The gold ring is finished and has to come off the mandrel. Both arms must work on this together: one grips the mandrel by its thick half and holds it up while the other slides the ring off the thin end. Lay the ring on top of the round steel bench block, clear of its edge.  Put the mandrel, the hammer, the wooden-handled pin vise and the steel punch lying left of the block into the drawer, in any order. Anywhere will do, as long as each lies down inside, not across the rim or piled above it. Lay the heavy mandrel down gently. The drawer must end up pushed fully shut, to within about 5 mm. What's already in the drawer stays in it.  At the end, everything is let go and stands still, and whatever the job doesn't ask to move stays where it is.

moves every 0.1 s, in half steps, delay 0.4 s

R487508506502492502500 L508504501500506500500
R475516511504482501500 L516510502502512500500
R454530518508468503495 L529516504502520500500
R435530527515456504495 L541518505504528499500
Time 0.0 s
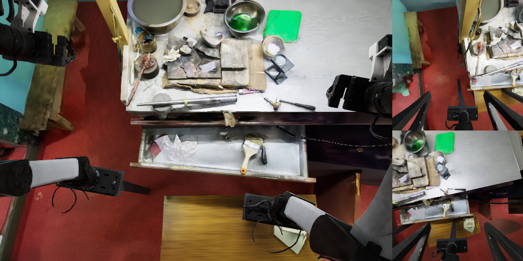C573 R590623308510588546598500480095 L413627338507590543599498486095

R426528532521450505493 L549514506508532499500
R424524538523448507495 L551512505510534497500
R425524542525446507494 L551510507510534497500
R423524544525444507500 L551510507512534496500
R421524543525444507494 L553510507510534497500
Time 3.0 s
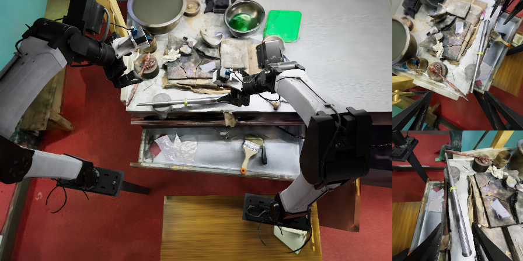C573 R519674335425566510507493599052 L457653345545586525539506408095

R473500495499484510500 L524500497499512494500
R473502495497484508500 L524502497499514494500
R471500494497482508500 L524500497499514494500
R477498493497486508500 L522496497499512494500
R483494490495490509500 L520494495499508494500
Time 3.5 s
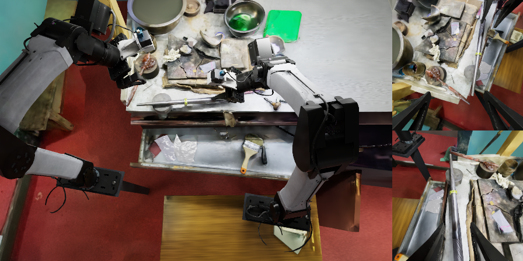C573 R514676337423564504496488599047 L460655345546586522533506406095

R486494488495494509500 L516492496499506494500
R489492489493494509500 L514490498499506494500
R489494491493494507500 L514490496499506494500
R489494491493494507500 L514490496499506494500
R489496491495496507500 L512490498499504496500
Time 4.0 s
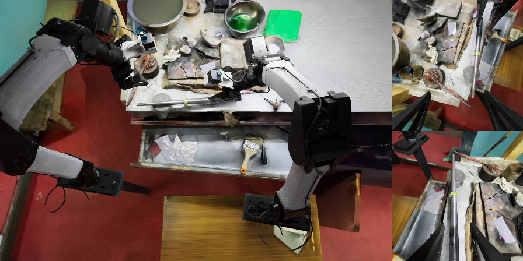C573 R512677337423564501491487599047 L461656345547586520529506405095

R493496491497498504500 L510492499
R495498495 L506494499
hold
hold
hold
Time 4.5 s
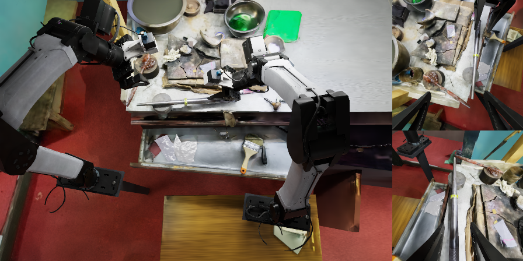C573 R511677337421561499489488599047 L462656345549585519528506404095

L498502498
hold
hold
hold
hold
R498532498
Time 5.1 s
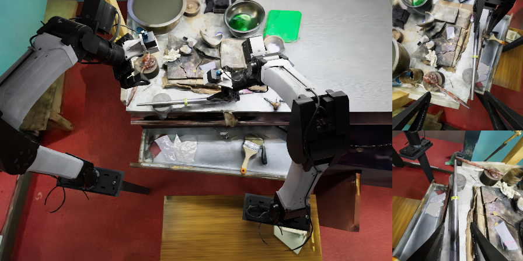C573 R510676337420560498489488599047 L463655345550585519527505404095

R494562499
R492566501
R491570507500498500500
R490566513
R492560515
R493554511
R495532511
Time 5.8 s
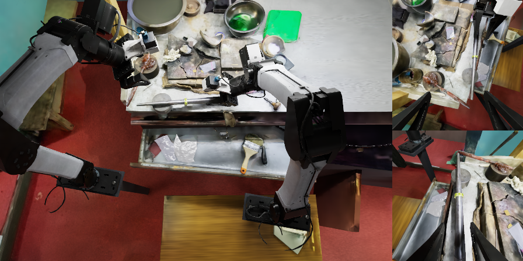C573 R510684335421561496488491599047 L463655345550585519527505404095

R495514511
R497504510
R499504506
R499504504
R499506504
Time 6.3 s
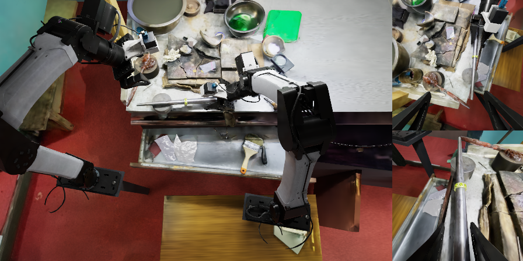C573 R509694336421561496487491599047 L463655345550585519527505404095

R501506504500502500460
R500506502498500500460
R500506500498500498475
R500506500498500498479
R500504500498500500479
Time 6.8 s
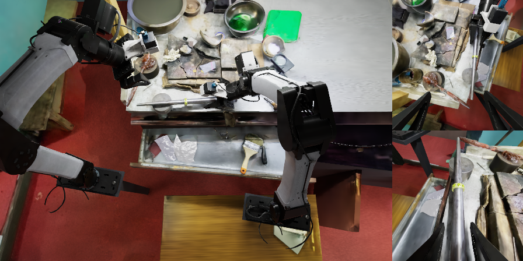C573 R508694337420560497487489599025 L463655345550585519527505404095

R500504500498500500479
R502484500500502500490 L527506492496506497488
R504462497502502500490 L556512483491510493488
R504456497 L562512482489512491493
R512438498516508502490 L570512479486512488490
R520420497529512504490 L574506482486510486490
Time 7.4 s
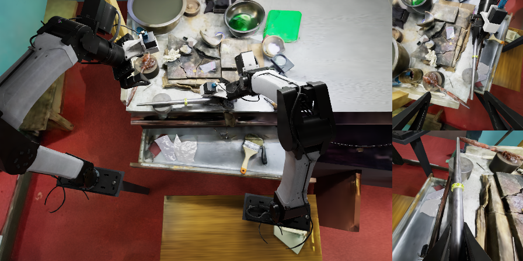C573 R508694337420560497487489599022 L463655345550585518527505404092

R528406500541516507490 L584504481486512484486
R526390515552516511490 L588506478486514482491
R515388538554512513490 L563500486488508485495
R511376553561510518490 L555500487490506485490
R506370558563508520490 L551496487490506487490
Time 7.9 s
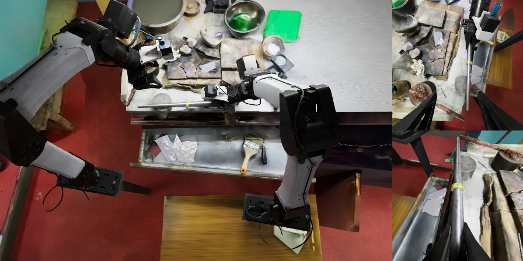C573 R511694330422563499491490599022 L476659340553585506517496402069

R503366552563508522490 L553498487490508487495
R498366547559504522490 L547498490490506487500
R492364547560502524490 L537500491492506489492
R492364549560500524490 L531498492492504489492
R492364549557500523490 L531496492495504491500
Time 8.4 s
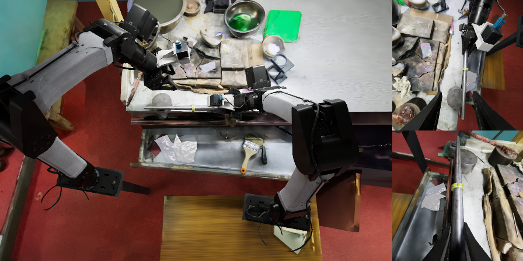C573 R516693329424564512498480598022 L486661338557582498512490401056

R492364547557498521490 L531496492495504491500
R492364547557498521490 L529496492495504491500
R494364545559498520490 L529496492495504491500
R494368545557498521490 L526498495495504493500
R492370545553498521490 L520496495495502493500
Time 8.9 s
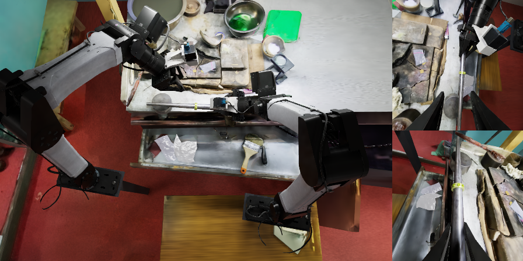C573 R518690329424562521503471596022 L492662336559581493508485401048

R488372548551496520490 L516496496497502492500
R486374546551494520490 L512496496497502494500
R486374546551494520490 L510496497497502494500
R486374544549494520490 L510496497497502494500
R487380542547494518490 L509496495497502494500
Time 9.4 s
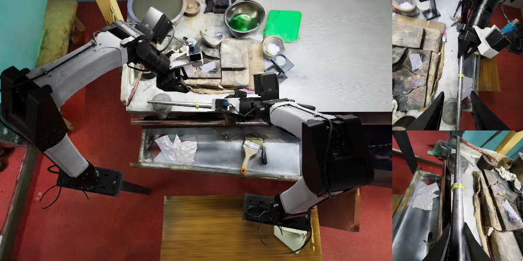C573 R519688329424560525505467594022 L494662336560580491506484402048

R484396534541494517490 L508496497
R483418526532492514490 L506498497
R486442520524494511490
R490464517517496506490
R496480515510498503490
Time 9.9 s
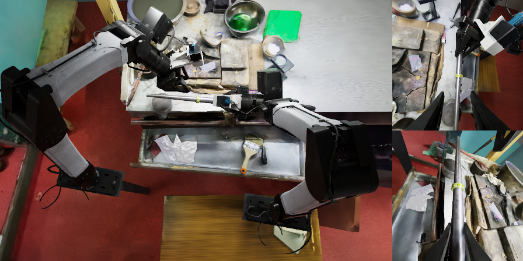C573 R519680332422554532507456590022 L495662335561579490505483402048

R498486512508500499490
R499492508
R501498504
hold
hold
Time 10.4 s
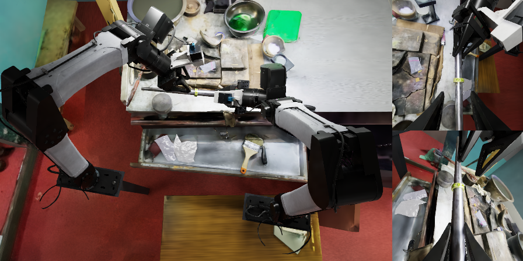C573 R517673335419547534507449586022 L496662335562578489505483402048

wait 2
R502502502
R502502502
R502502502
R502504502
R502504502
R502504502 L518526498
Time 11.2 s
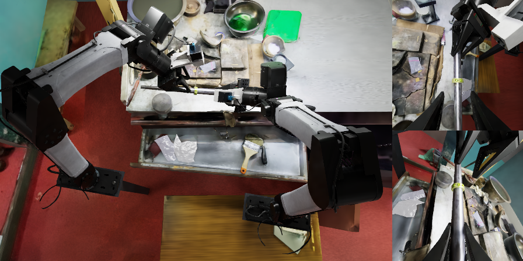C573 R517673335418546535506448585022 L496662335562578489505483402048

R502504502 L537548493
L535550493
L530544500
L524532511504494499500
L516518514506494499500
L507514509504494501500
L501508508504496501495
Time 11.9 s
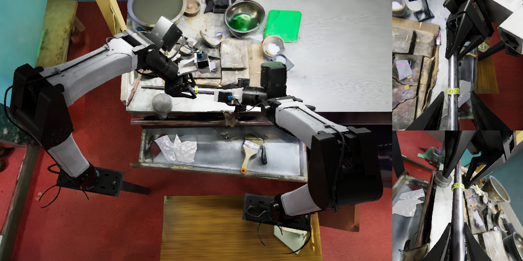C573 R518673335419547536507447585022 L501669332561578486503480402048

L497506508504496503495
L495506509503496504494
L495506507503496504494
L495504507502498502494
L497504504502498502494
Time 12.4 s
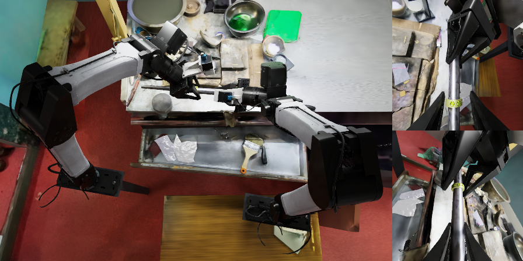C573 R518673335419547536507447585022 L504670333563577488504481402044

L498502502502500502494
L498500502500500500494
L498498500500500500494
L500498500500500500494
L500498500500500500494
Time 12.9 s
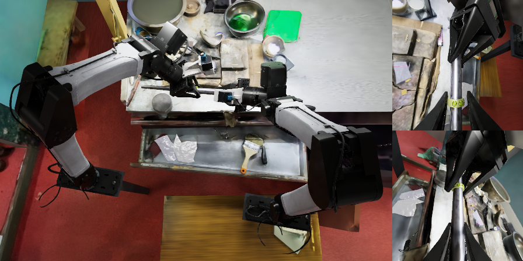C573 R518673335419547536507447585022 L503671334562578489506482402033

L500498498500500500494
L500498498498500498494
L500498498498502498495
L500498498500502500495
L489496495498502498507
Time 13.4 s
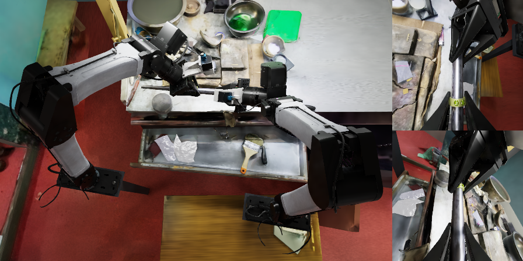C573 R518673335419547536507447585022 L503671334562578490506483402026

L479494497
L451490494
L424484492
L410480492
R498496500 L406476492
R498496500 L410474490
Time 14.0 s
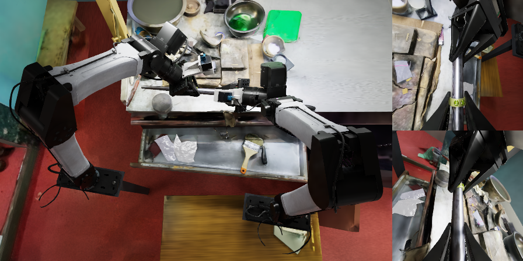C573 R518673335419548535506448585022 L502672334562578489505482402026

R498496500 L410474490
R498496500 L410472488504506499500
R498496498 L409472484502506500500
R498496498 L411472483502506500500
R498496498 L413472481502508498500
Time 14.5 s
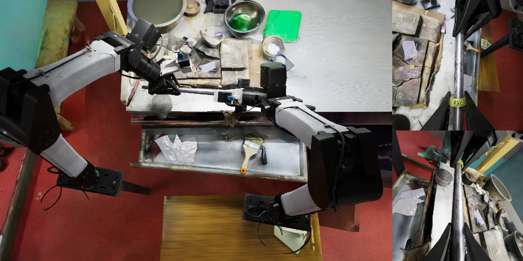C573 R518674335420548536507448585022 L484669335562578490508481402026

R497498496 L422474478502508498500
R497498496 L441478478501508496500
R497498496 L453480478501508496500
L461480479499508496500
L465482480499506496500
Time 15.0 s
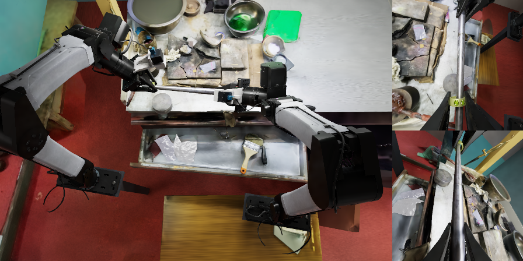C573 R518673336420548536507448585022 L466666335561579491509482402026

L470480484500506498500
L476480485
L480478484
L480476488
L481476490
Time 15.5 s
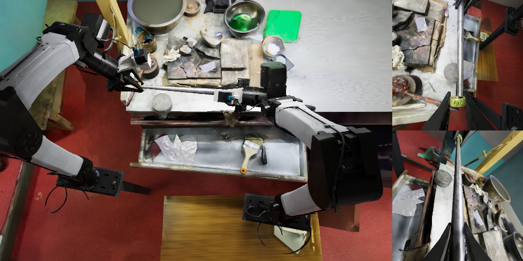C573 R517673335419547535506447585022 L458665335561579490507482402026

L481474490
L487474492
L493474493
L499474494
L499474496
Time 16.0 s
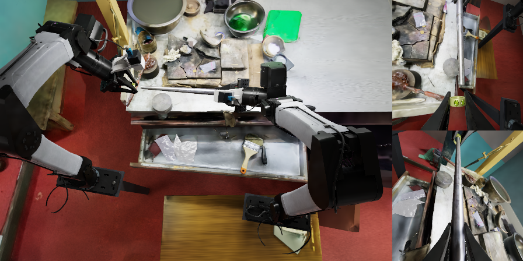C573 R517673335419547535506447585022 L454665334561579489506481402026

L499474496
L499474496
L499478496
L501486496
L501494496
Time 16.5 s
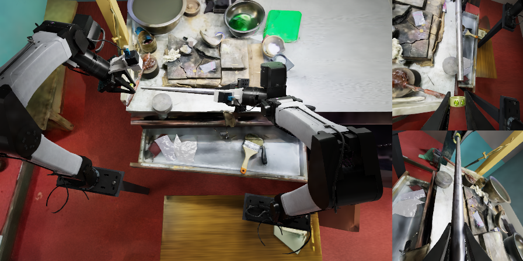C573 R517673335419547535506447585022 L453665333560579488506481402026

hold
hold
hold
hold
R499506476494502499490
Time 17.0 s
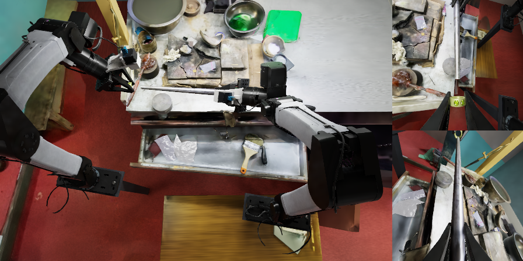C573 R517673335419547535506447585022 L453662333561578489505482402026

R498510452490504499490
R498516424484506498490 L502502502502500502500
R493526402477506497490 L503504504503502506500
R491532400473506495490 L503506504503504508500
R493538404471508496490 L505512509508508517500
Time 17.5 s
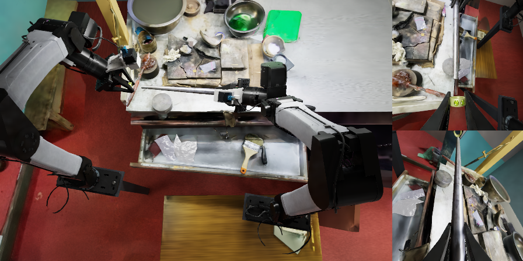C573 R518672334420547537507447584022 L453662333562578489505482402026

R498542407471510494490 L508518513514512526500
R500552409471510494490 L508524515517514534500
R502558409469510494490 L505530520517514538500
R503572417471510494490 L501534524518512542500
R504582423471510492490 L502536528518512542500
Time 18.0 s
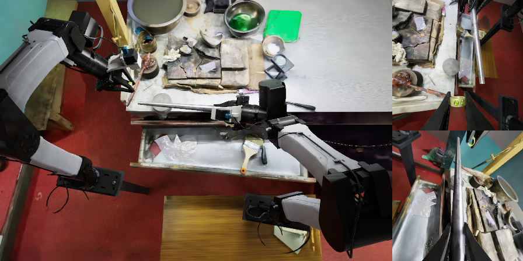C573 R516673317421551534508454588022 L454662333559580489502485401026

R504592437477510493490 L502540528516512542500
R504594453483510494490 L501542526516512544500
R505594473492508497490 L501542526518510544500
R503596490496508499490 L503540526520510544500
R502598502498506500490 L503540526520510542500
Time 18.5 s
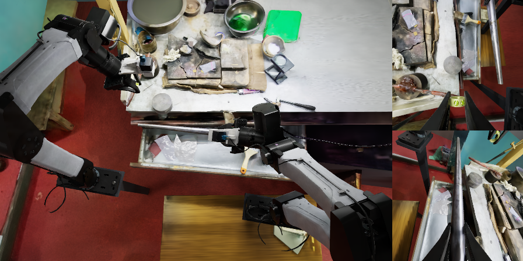C573 R515681301424558528509466594022 L457664333543590491493494400026

R501594506 L507540525522510542500
R499588510506502503490 L509542525522510542500
R499582510511502505490 L513542522522510544500
R501580508513502504490 L515544522524510543500
R503578504513502504490 L515542522524510541500
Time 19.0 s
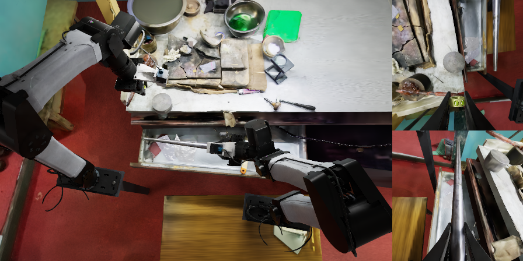C573 R516702295427564524511476597022 L461670334520598496481500402026

R503576504510502503490 L515542522524510541500
R503574508511502505490 L515540524526510541500
R504568512512500502490 L517540524526510541500
R507568507508500501490 L515538522528512541500
R509544493 L507526523522506529500
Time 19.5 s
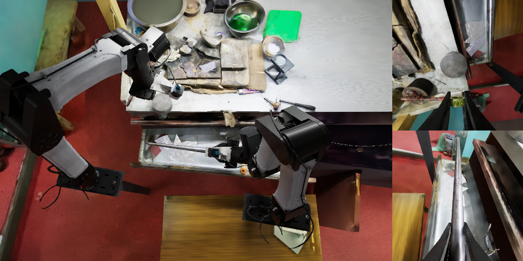C573 R516719295427564524511476597022 L466676333501600503471503404026

R512544486501500496490 L501528522519504524500
R516546482497500492490 L499530522519502520500
R517554478495500491490 L501532522516500518500
R521554473491500489490 L500534518512500517500
R524552467489500489490 L498532514510500513500
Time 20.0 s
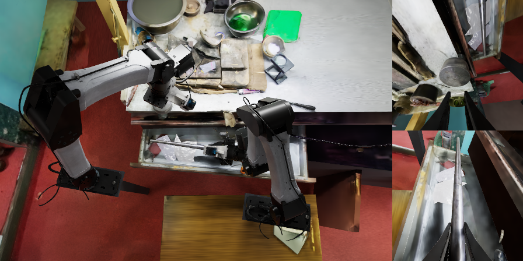C573 R514732302426561528512470595022 L470682333483598512460504408026

R526550464489500489490 L494528513509498511500
R525552460487502490490 L493526511509498509500
R526550454485502490490 L491526509508498511500
R526548450485500490490 L489530506508500511500
R524546452485500490490 L489530506508500511500
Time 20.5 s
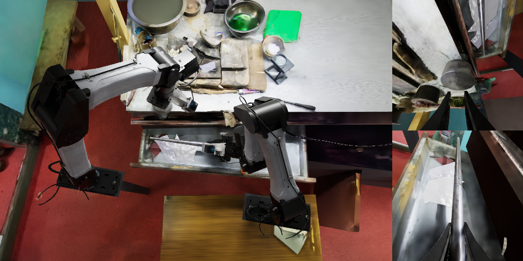C573 R513736307426560531511466593022 L471685334479597515459506409026

R525548456485500492490 L487534506506500513500
R524544454485502492490 L489528508506500513500
R525540448485502492490 L491524507506500511500
R525534444483500492490 L489522506506500511500
R525530444485500492490 L489520506506500511500
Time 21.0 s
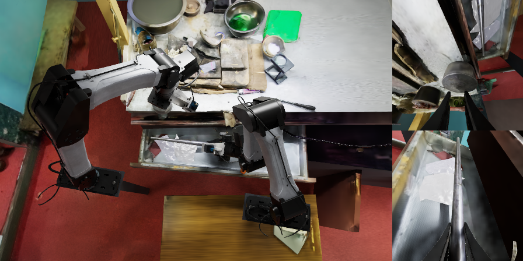C573 R513740308427561531511465593022 L472687335480597517460507409026

R523528447485500492490 L489520506506500511500
R523530447485500492490 L489520506506500511500
R520526453487500494490 L490520503506500511500
R516518466491500495490 L492514501503500508500
R508506487 L496506501
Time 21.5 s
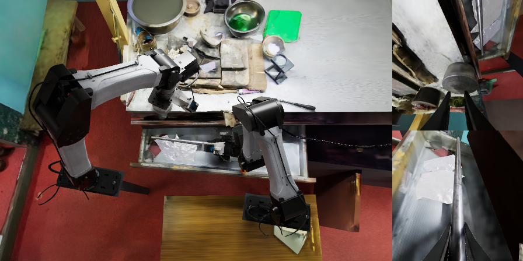C573 R514741308427561531511466593022 L472687335480596517460508409026

R501496504
R499494508
R497496506
R497496504
R498498502
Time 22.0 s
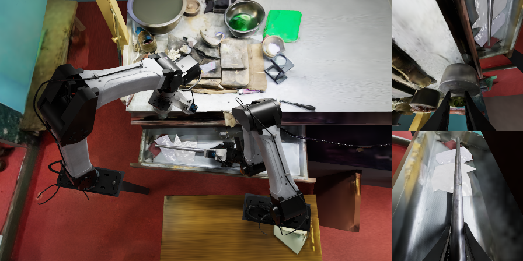C573 R517745301429566526510472596022 L470690336475595519459508409026

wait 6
R498502502
R498504500
hold
R499504496
R501506494498500500514 L500498500500500500515
R501506494496500501514 L500500500500500500515
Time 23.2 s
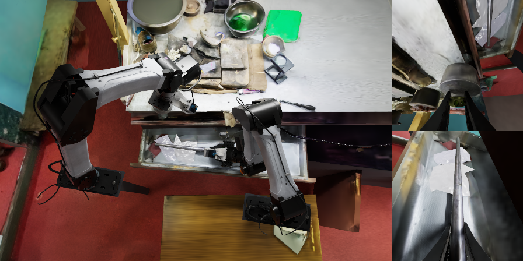C573 R517745302429565527510471595022 L470690336475595519459508409026

R501506494496500501512 L498500498500500500509
R510520485489504493500
R514524484489506489500 L497500496
R514526486489506489500
R515500478489506489500 L497488496
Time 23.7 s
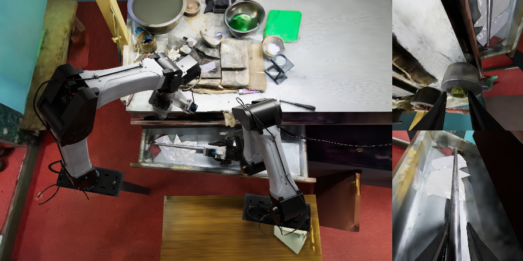C573 R515742304426560529509467594034 L470690336475595520459509409039

R516472470489506489500 L497474496
R517442463489506491500 L498464498
R514422470493506493500 L500456502500498498500
R515420474495506495500 L507448509503496496500
R525426475491510491500 L510444515505492491500
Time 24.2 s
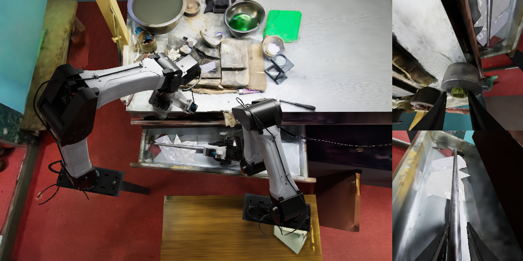C573 R516741302428563529510469594035 L470690336474595520459508409039

R535434473486514488500 L508446517507486489500
R543436476484518484500 L506448517506482487500
R535468477484514484500 L504454518506484487500
R543476472480516483507 L505458520508484487495
R550480469475518481507 L505460522508482485495
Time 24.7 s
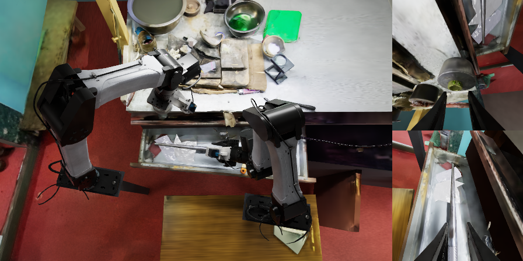C573 R518723300429562533513466593035 L469686335472595517460505408039

R558460468475522481500 L505460524508480485495
R547476472478518485500 L507460523508484485500
R552490465471518482500 L509462523510482485495
R560498464465520478500 L509462523510482485500
R564474480469524478500 L507462525510478485500
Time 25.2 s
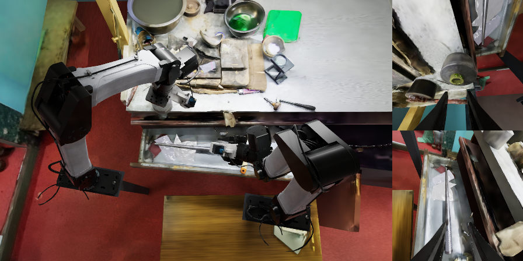C573 R523706302435564541521463590041 L468684336474596514470505405034

R566458497477524479500 L506458529510474483500
R570468497473524477500 L504458532510470481500
R578484496467526478500 L502460532509468479495
R577486500469524478500 L502462532509468479495
R576486510473522479500 L504464532511466478494
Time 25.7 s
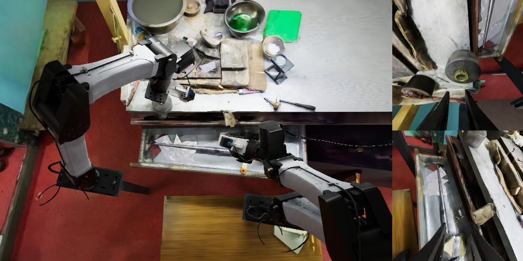C573 R532694303445569547531465588041 L467682338476596512482507402030

R573486517475522481500 L507464535513466478495
R572492523475522481500 L507466537513466478494
R570494525477522481500 L507466541515466478500
R570492529480520483500 L508470545517466478500
R571490531480522483500 L508474549519466477500
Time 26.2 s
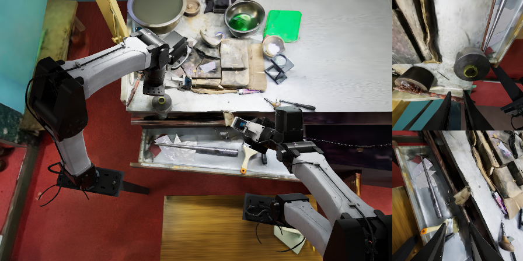C573 R544688309459578548543470585041 L465682341480598508500508400023

R573488535480522483500 L507480554519466477495
R569488533482522482500 L507488554519466477495
R564490526482520484500 L507492552519470479500
R550496512482516488500 L507492541518476482500
R541498505483514490500 L507494537516480484500
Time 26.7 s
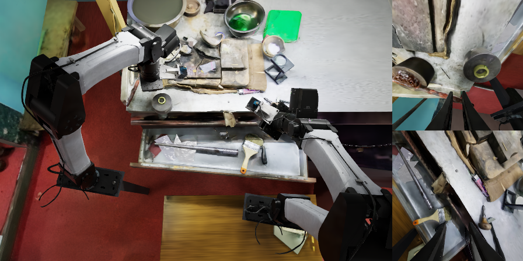C573 R559684321475585546555474579041 L462682345486599507523510403016

R536500501485512490500 L507492537514482486500
R533498504485512492500 L507488537514484486500
R531498502487512494500 L507488535515486488500
R526498499487510494500 L508490531513488490500
R522500497489510495500 L508492527513488490500
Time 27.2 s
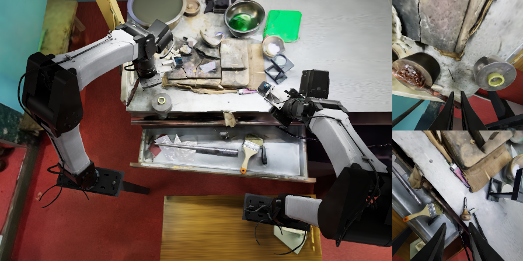C573 R568682328485589543561473575041 L461684350491599509538512408014

R520500497489508495500 L508492529513490490500
R520500497489508495500 L506492528511490491500
R522498497489508495500 L506490529511490491500
R515498494489506495500 L506488528511492492500
R511500491490506497500 L507488525511494492500
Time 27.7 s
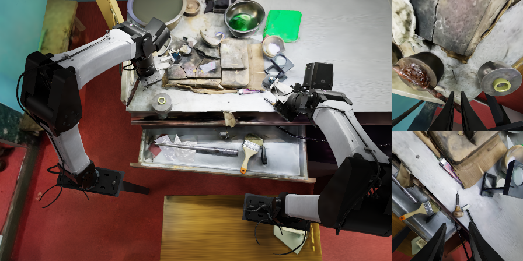C573 R572681330489590542563473573041 L460685351493599511544513411014

R509502489490504497500 L507490523509496493500
R506504487492502499500 L507488521509496495500
R506504487492502499500 L507488521509498495500
R505502489492502499500 L507488521509498495500
R505502491494502499500 L507488519509498495500
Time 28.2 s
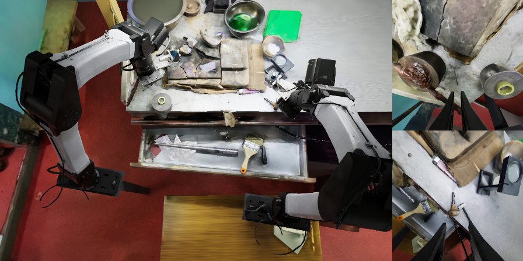C573 R574680332492591541565473571041 L460685353494599512547513413014

R503500494 L506488515508498497500
R501502494 L506490511
L503490508
L503490506
L503490506
